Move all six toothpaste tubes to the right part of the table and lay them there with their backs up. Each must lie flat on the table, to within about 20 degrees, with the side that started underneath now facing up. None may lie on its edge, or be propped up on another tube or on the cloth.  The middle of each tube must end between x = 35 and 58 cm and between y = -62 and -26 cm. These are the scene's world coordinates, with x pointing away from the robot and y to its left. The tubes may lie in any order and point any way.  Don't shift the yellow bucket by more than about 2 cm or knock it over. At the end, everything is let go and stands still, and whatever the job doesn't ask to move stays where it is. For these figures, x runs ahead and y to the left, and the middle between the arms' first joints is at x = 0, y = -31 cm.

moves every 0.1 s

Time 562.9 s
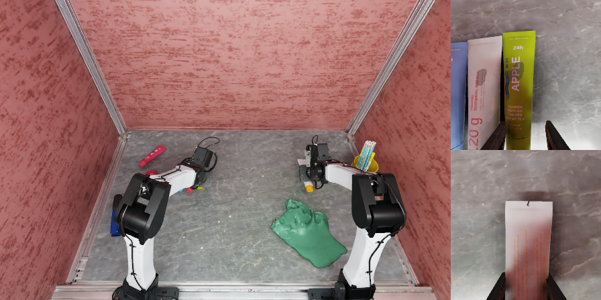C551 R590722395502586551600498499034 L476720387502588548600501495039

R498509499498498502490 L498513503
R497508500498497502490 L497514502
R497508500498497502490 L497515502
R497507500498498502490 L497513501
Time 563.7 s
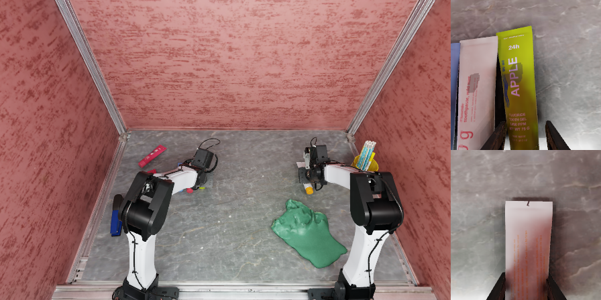C551 R590725395501588548600498501034 L477724389502587549600501496039

R497500502 L496505498
R498500502 L496505498
R498500502 L498504498
R499499502
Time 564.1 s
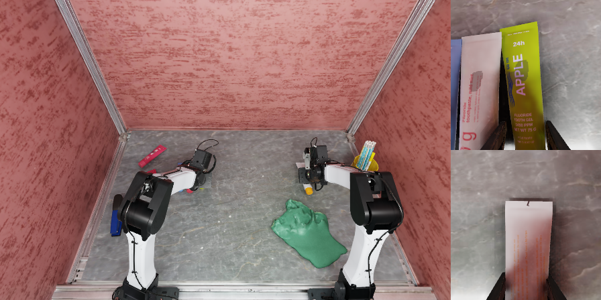C551 R589725394500588548600499502034 L475725389502587549600500496039

R499498502
R500497502
R500498502
R500498502
R500498502
R500498502
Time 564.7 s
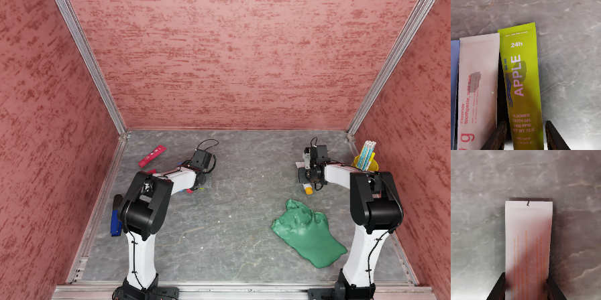C551 R589725395499588548600500502034 L476725389503587549600500495039

hold
hold
hold
hold
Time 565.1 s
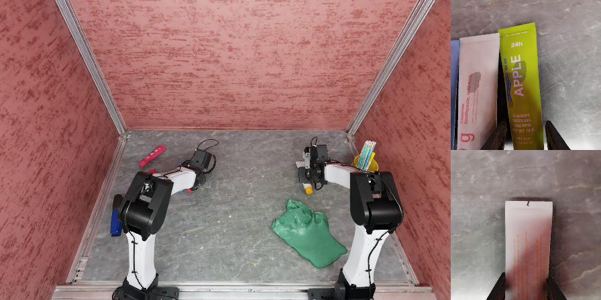C551 R589725395499588548600500502034 L476725389503587549600500495039

R500500499500501500514 L500501499499500500461
R500500499500501500513 L500501499499500500461
R500500499500501500512 L500500499499500501473
L500500499499500501473
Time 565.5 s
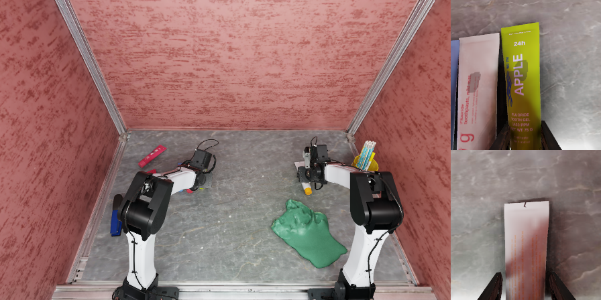C551 R589725396499587549600500502046 L476725389503587549600500495028

R500501498 L500500499499500501473
R500501498
R500480502504500501500 L501484503503500499490
R500458507510500501500 L502468506507500498490
R492448503509500505528 L504460505507499493490
R485442498508501510528 L505453505507499489490
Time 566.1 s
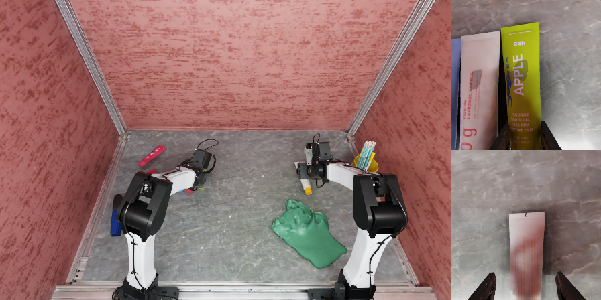C551 R589716397498584554600501502066 L476723388503588548600499495027

R474453492504500517515 L509449506507499481490
R466466487500500523500 L511449506507498476490
R458476485498500526500 L515453503506498472490
R452478484497499528500 L519456500505499470490
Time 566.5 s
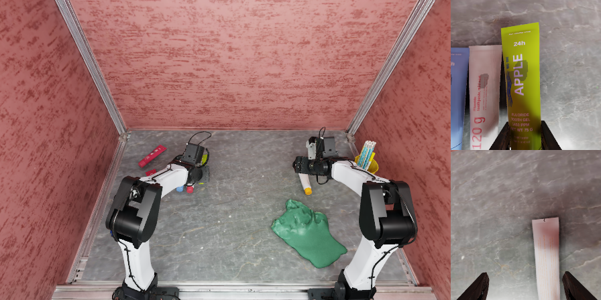C551 R581706396484580557598520500074 L477714388517585549598481497027

R448479484498499529500 L523458497504499469490
R449480483498499530500 L526457499505499469490
R449483483498499530500 L527455501506499468490
R449483486499499530500 L528454501507499468490
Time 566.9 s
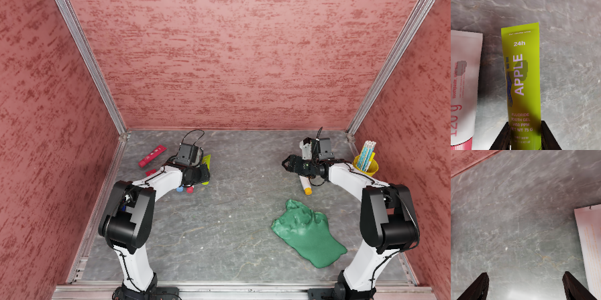C551 R567703392463575555589545499074 L482710385537580547591458501027

R448482489500499530500 L528453501508499467490
R448479491501499530500 L529453501508499467490
R449478493501499531500 L530451502509499467490
R449476494502499531500 L530450503509499467490
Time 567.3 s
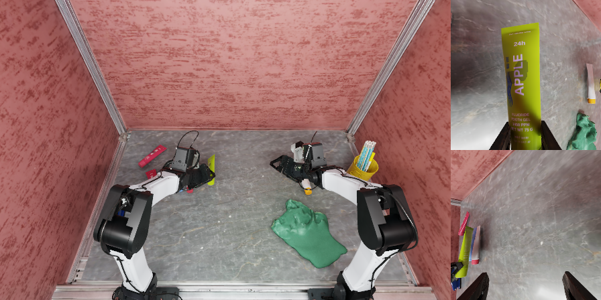C551 R553701390445563554574567497074 L488706382554570547577436506027

R449476496502499531500 L530449503510499467490
R449478497502499531500 L531449503510500467490
R449481498502499530500 L533449502510500466490
R451487499501499530500 L534448502511500466490
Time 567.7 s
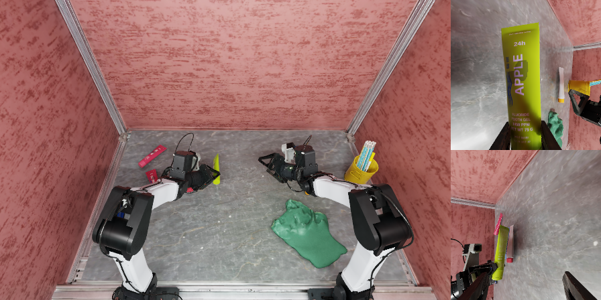C551 R538696389430544556552585498074 L494703381567554550558419510027

R452491500499500530500 L536449501511501466490
R453489501500500530500 L537452500511501466490
R454486503501500530500 L535459503510501467490
R458485504502500528500 L532467503509501469490
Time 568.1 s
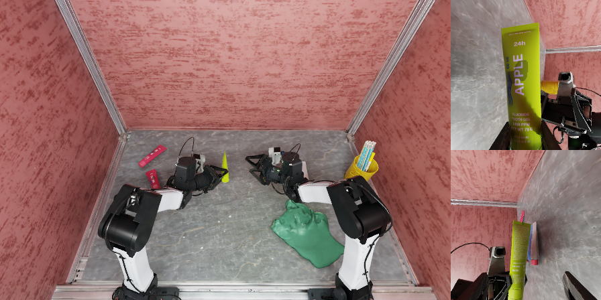C551 R522697390420526554528596495074 L503699381578535553534407511027

R470485504502501522500 L525468503509502475490
R476482508503501518500 L518465502510502479490
R480478512505502514500 L512462502512502482490
R481481512505502512500 L509465501511502485490
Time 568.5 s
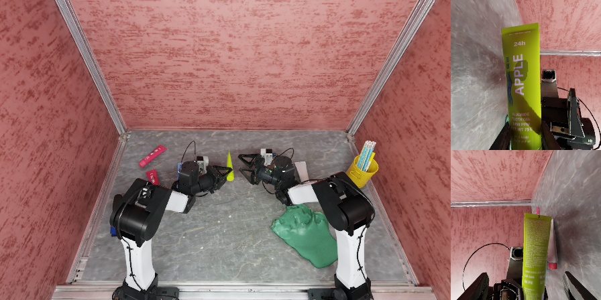C551 R515695392417513554512599495074 L506698383581522555519402511027

R483489508503502509500 L509472498510502488490
R486495506502501507500 L508475497509503490490
R489497505502501505500 L508476496509503491490
R490496505502501505500 L507477496508503491490
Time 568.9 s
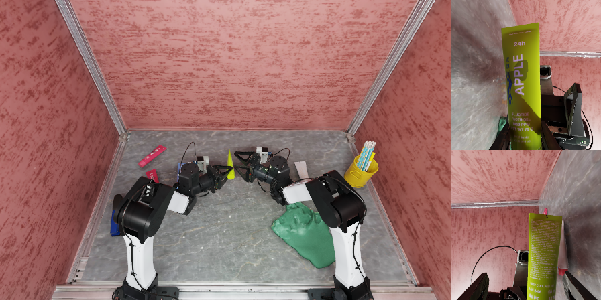C551 R511693394417507555506600496074 L507697383582516556513401510027

R490496504502501504500 L507478496508503492490
R489497504502501504500 L507479496508503492490
R490498503502501504500 L507479495508503493490
R493499502502501503500 L507479495508503494490
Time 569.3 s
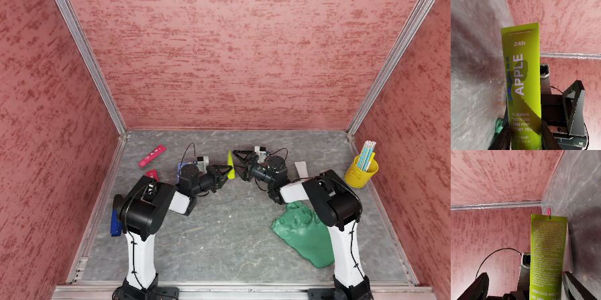C551 R509693395417505555503600495074 L507697384582514556510401510027

R494497500 L507479494508504494490
R495496500 L507479494508504495490
R496497500 L506481495507503496490
R497498500 L503486497506502497490
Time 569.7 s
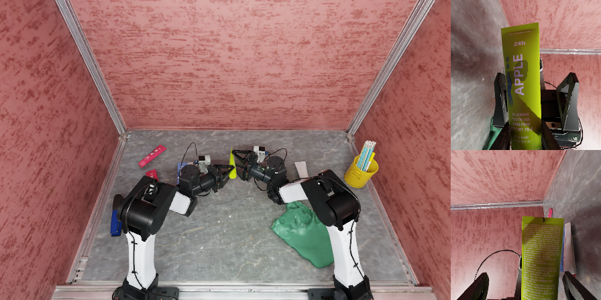C551 R508692395417503555501600496074 L509694383584509554507400506027

R497499500 L501489499504500498490
L499492500503500499490
L499496501
L499497501
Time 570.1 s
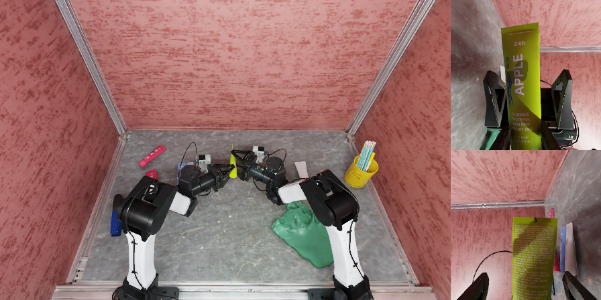C551 R507692395417502555501600498074 L509692382584506554505400503027

L499498501
L499498501
L499498501
L499498501
L499498501
L499498500
L500498500
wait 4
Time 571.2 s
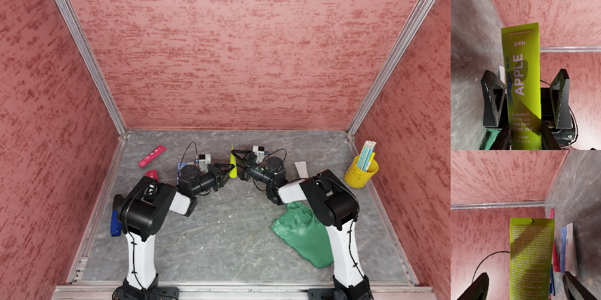C551 R507692395417502556501600498074 L509691382584506554505400502027

hold
hold
hold
hold
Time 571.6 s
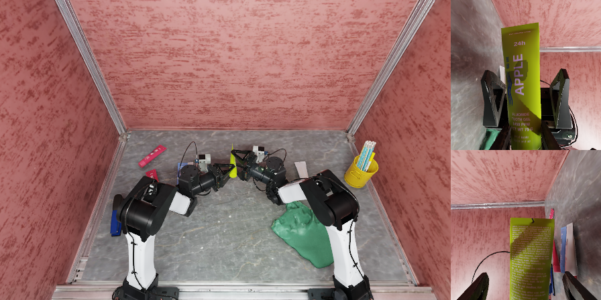C551 R507692395417502556501600498074 L509691382584506554505400503027

hold
hold
hold
R500501500500500499460
R500501500500500499460
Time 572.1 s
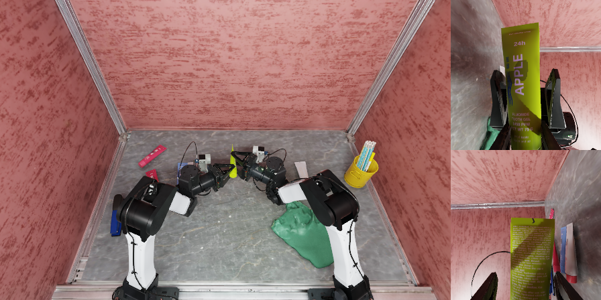C551 R507692395417502556501600497046 L509691382584506554506400502027

R500501500500500499460
R500499500500500500463
R500499500500500500465
R500499500500500500466
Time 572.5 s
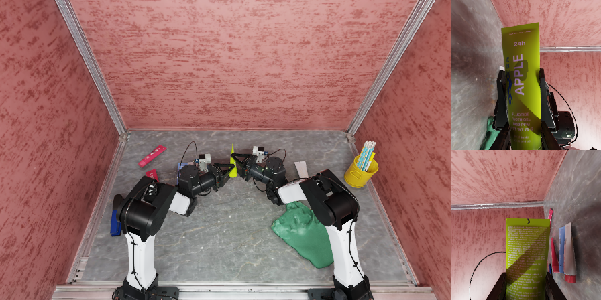C551 R507693395417503556501600497035 L509691382584506554506400502027

R500498500500500500466
L500501500499500500525
L500501500499500500525
L500501500499500500522
R500496499
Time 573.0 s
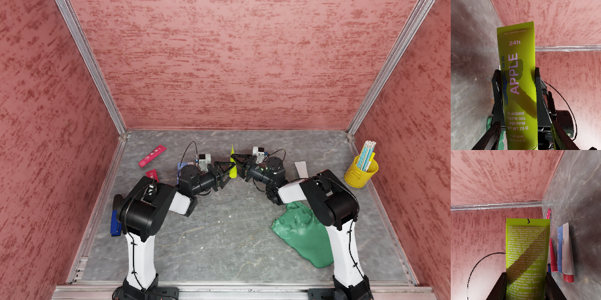C551 R507694395417504556502600496034 L509691382584506553505400502051

R500495499
R500495500
R500495499 L500502501
R510496497502500496490 L493502497499500505500
R520497494502500491490 L487503494499500510500
R532500493501500483490 L479504491500500517500
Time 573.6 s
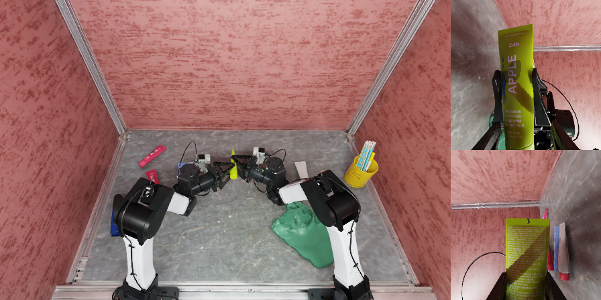C551 R509695394417508555507600496034 L508690381584510554510401503051

R540499493501500477490 L473507492500500523500
R545500497502500474490 L471515492498501527500
R544508496500500471490 L471524491496502530500
R543519494498499469490 L471529492495502531500
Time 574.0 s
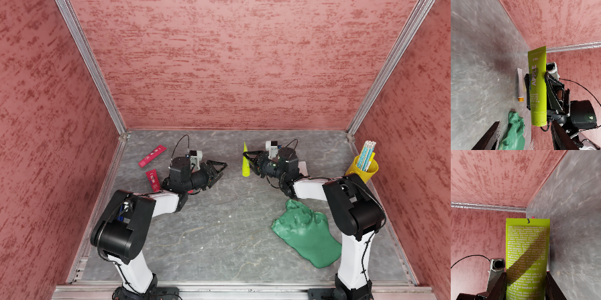C551 R522691395422523558529596501034 L499690379579528555533405501051

R543526493496499468490 L471528495495502531500
R544524494496499468490 L470526496496502531500
R544517497497499469490 L469524497496501531500
R545511500499499469490 L468523497497501532490
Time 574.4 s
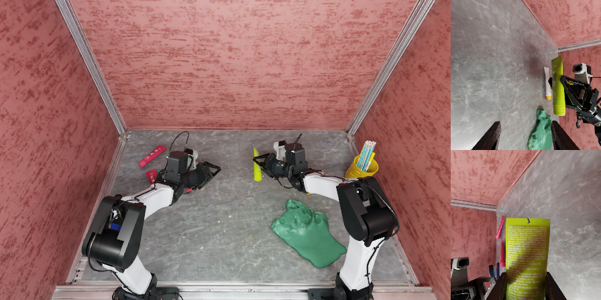C551 R534698395432547556556583498034 L491695379568550553558418503049

R546509500500499469490 L467522498497501532490
R547511500499500469490 L466522499497501532494
R548513498498500469490 L465521500497501531500
R548512499498501469490 L465521500497501531500
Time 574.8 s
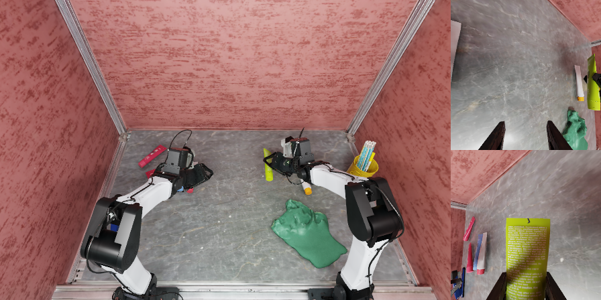C551 R546702397448564556577563499034 L483699379552568552579438503042

R548511499499500469490 L465522501497501531500
R548512500499501468490 L466524502497500532500
R548513501499501468490 L466527503496500532500
R537510499498501477490 L475525501496500524500
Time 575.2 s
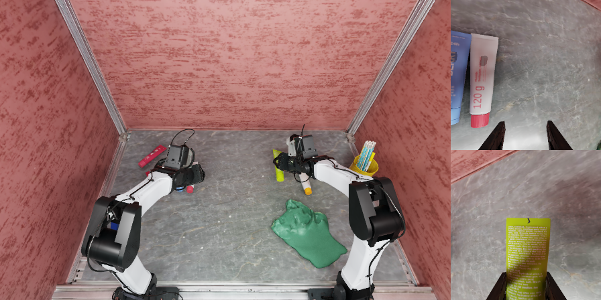C551 R558704398467575558592539500034 L474703380531579552592462503042

R535513499498501479490 L478525501495501522500
R533516499497501480490 L482523500496501520500
R532517500497502480490 L484521502496501520500
R525515500497502485490 L488517502497501516500
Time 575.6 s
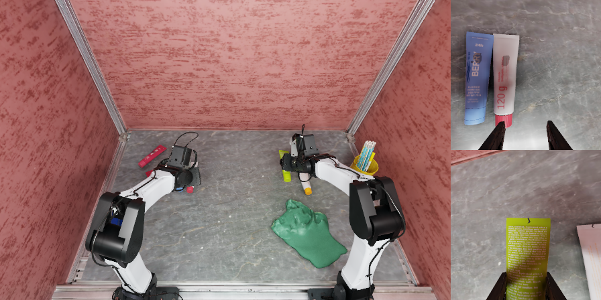C551 R565706399481579558597523501034 L469707380517584551598478503042

R522517499496502487490 L490516502497501514500
R519517498496502488490 L492515502498500512500
R518518498496503489490 L494516502497500511500
R517517498497503490490 L495516502497500511500
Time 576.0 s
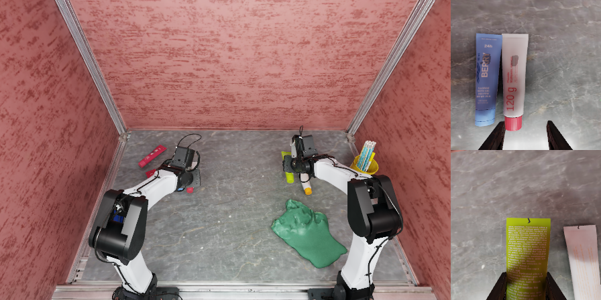C551 R569709400489581558599513501034 L467710380509586550599488502042

R515516498497503490490 L495514502497500510500
R514515498497502491490 L494514502497500510500
R514516498497502491490 L494513501497500510500
R513514498497502493490 L495513501497500508500
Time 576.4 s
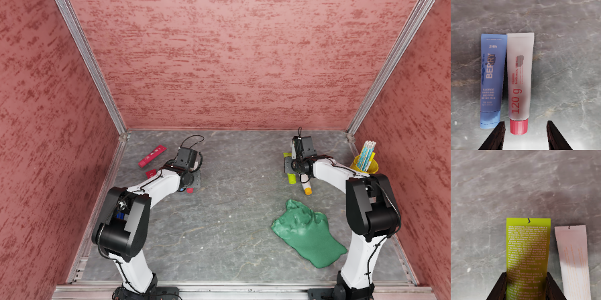C551 R572711400495581558600505501034 L466711381503586550600495502042

R510512498498502495490 L497511501497500506500
R508510498498502496490 L498509501498500504500
R506509497498502497490 L499509500498500504500
R506510496497502498490 L499509500498500503500
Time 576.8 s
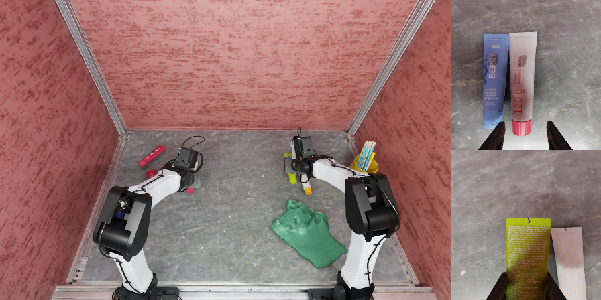C551 R572711400497581559600503501034 L465712381500586550600498503042

R506510496497502498490 L500509500497501503500
R505510496497502499490 L500508500497500502500
R503508496497501499490 L500504501
R502505496
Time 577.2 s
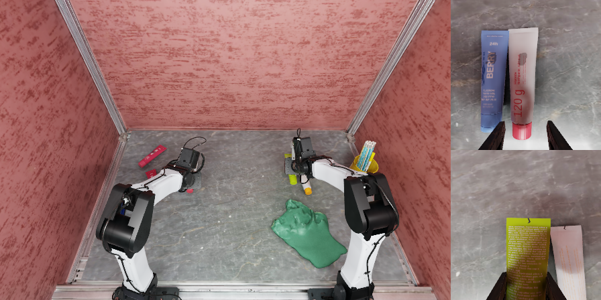C551 R573713400499582558600502500034 L465714381499587548600500502042

R502504496
R501503496
R501502497
R501502497
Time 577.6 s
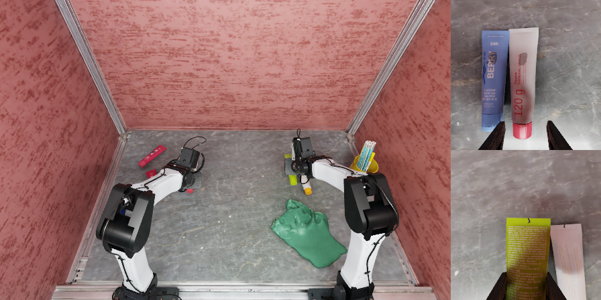C551 R573713400499582557600501500034 L465714381499588548600500502042

R501502498
hold
hold
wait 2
R501509499498499500490 L499509502
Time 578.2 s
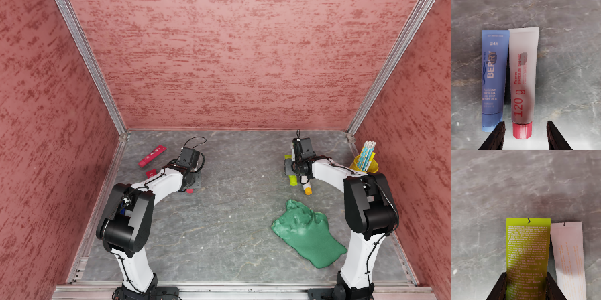C551 R573714399499583556600501500034 L465714381499588548600500502042

R501517497496498499490 L499515504501501500500
R501522496495498499490 L499519506
R499519496496497499490 L498516505
R499515498497497500490 L498515503
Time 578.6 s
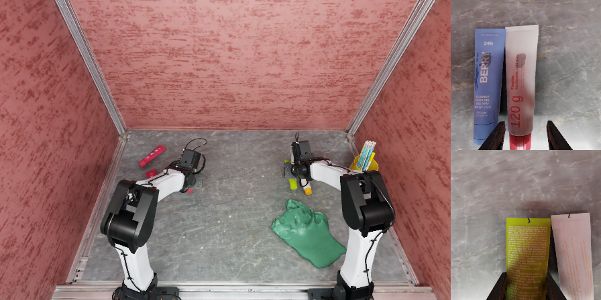C551 R574720397500586552600500500034 L466718383498588548600501502042

R498510500498497500490 L498515502
R498508501499497501490 L498515501
R497508501499496501490 L498515500
R497507501499496501490 L497515500
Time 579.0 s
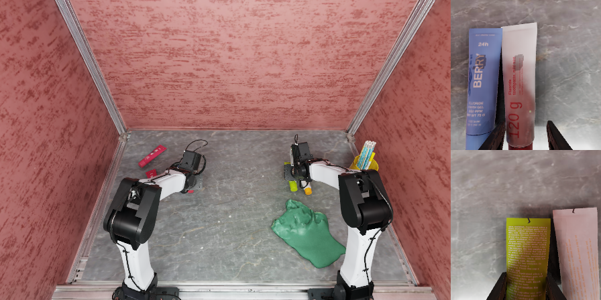C551 R575723397500587549600499501034 L466721384499587549600501502042

R496508501499496501490 L497515500
R496508501499497501490 L497515499
R496506502499497501490 L497512498
R496502503500497501490 L497509498
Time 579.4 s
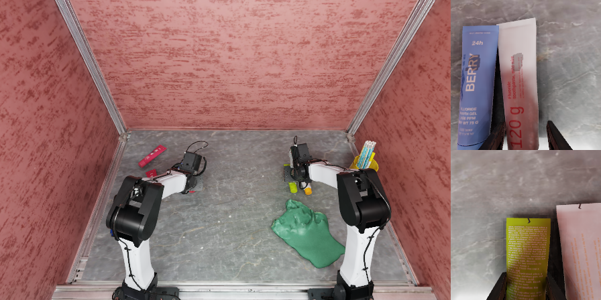C551 R575725396500588547600499502034 L466723384499587549600501502042

R496500503501497501490 L497507497
R496498504501497501490 L496507497
R496498504 L496507497
R496498504 L496506497
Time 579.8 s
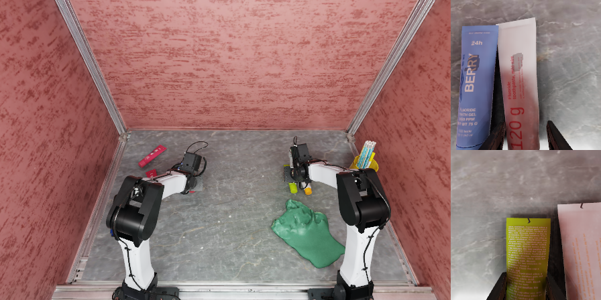C551 R575725396500588547600498502034 L466724385499587549600501501042

R497498504 L497505497
R498497504 L498503499
R498497504
R499497504
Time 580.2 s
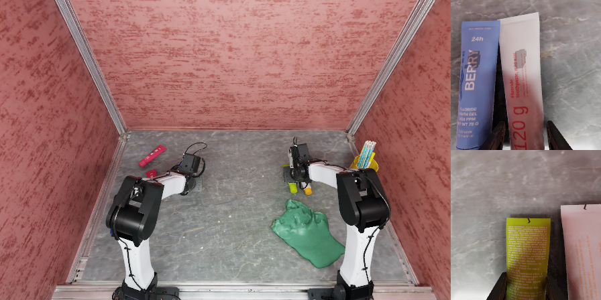C551 R574725396499588547600499504034 L465725384499587549600501501042

R499497503
R500497502
R500498502
R500498501
R500498501
hold
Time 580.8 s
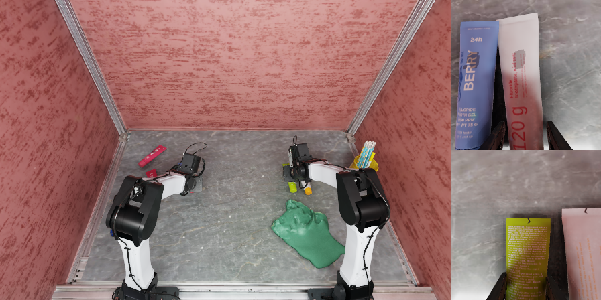C551 R574725397498588548600499505034 L465725384499587549600500501042

hold
R500499500500501500514 L500500499499500500460
R500499500500501500513 L500500499499500500460
R500499500500500500512 L499500499499500500473
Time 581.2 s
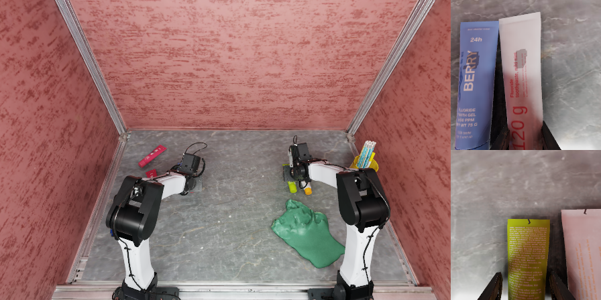C551 R574725397498588548600500505046 L465725384499587549600500501027

L499500499499500500474
R500501498 L500500499499500500474
R500501498 L500500499499500500474
R499480502505500501500 L501484502504500499490
R499458506510500502500 L502468506508500498490
R494449503509501507528 L504459505508500493490
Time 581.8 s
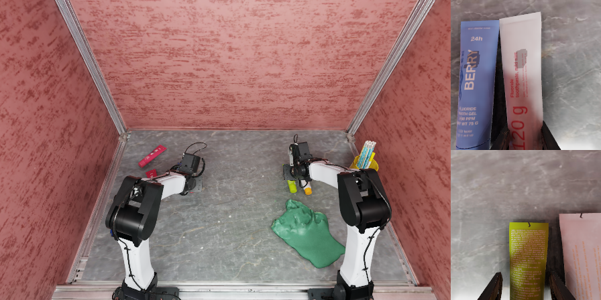C551 R573721398498586551600500504052 L465724384500587549600500501026

R490445498508501511528 L507451506508500489490
R483457491503501518515 L512449506507500482490
R477469486499501522500 L517452505506499478490
R472478483497501526500 L523454505506499474490
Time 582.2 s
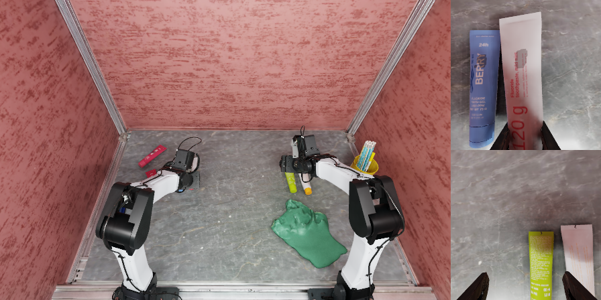C551 R569707398485581557599515504074 L466716383511586549599487502026

R468481482497500527500 L528453506506499472490
R465482481497500528500 L532452507507500470490
R463482483498500529500 L533453506507500470490
R461482485498500530500 L535454506507500470490
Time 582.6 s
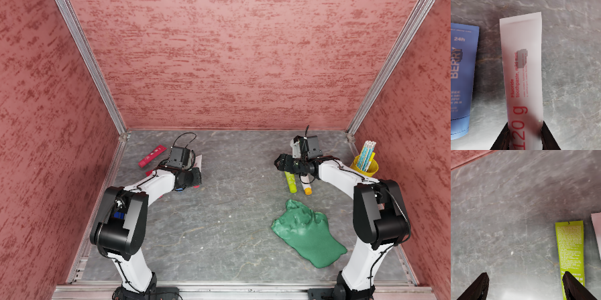C551 R561704395467577555592539501074 L473710382530582548593464504026

R458481486499500530500 L535454506508499469490
R455480487500499530500 L536455505508499469490
R454479488501499530500 L536456504508499469490
R455478491501499530500 L537456505509500469490
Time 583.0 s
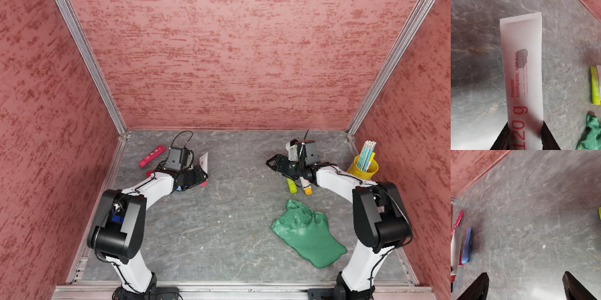C551 R550702391448567554578562498074 L481706381548573549581442508026

R456478492502499531500 L539455505509500468490
R456477494502500531500 L540454505510501468490
R456479494502499531500 L541452505510501468490
R456480496502499530500 L543452505511502468490
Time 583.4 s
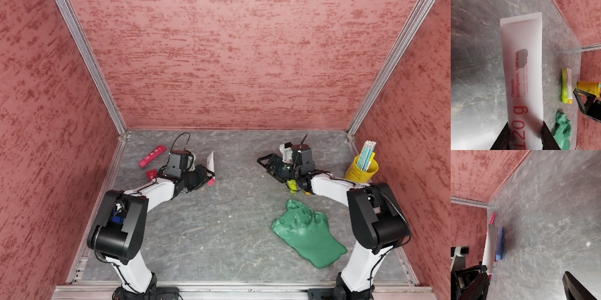C551 R538697390433549555558581498074 L489702380563559550564424511026

R457484498501499530500 L543453505511502468490
R458490499499499530500 L543456505511502468490
R459492499499499530500 L543461505510502468490
R460490500500500530500 L541468506509502468490
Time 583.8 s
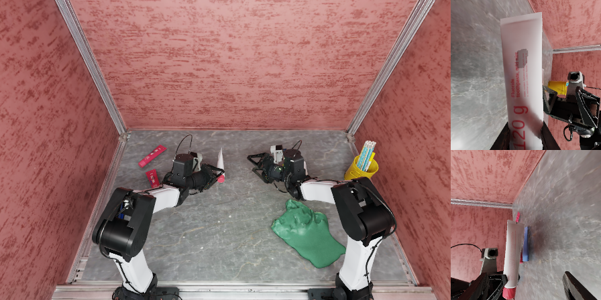C551 R525696391422530555534594497074 L499699381575541552542410510026

R462488501501500529500 L539470506509502468490
R473488500501500522500 L529467506510501475490
R478487503502500517500 L521464504511501479490
R482485507503501513500 L515461503512502483490
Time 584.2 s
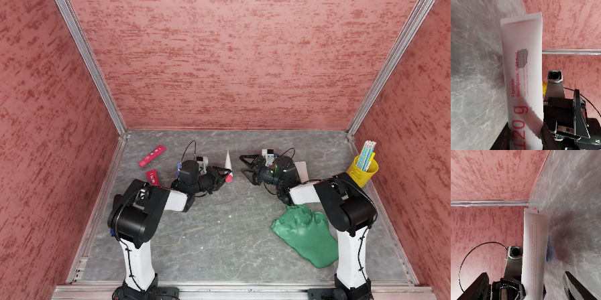C551 R516696391417515554515599495074 L506699382580526554524404512026

R481486509504501511500 L512465503511502485490
R481491507503501509500 L511473500509503488490
R485495505501501507500 L511476498508503490490
R488497504501502506500 L510476497509503491490
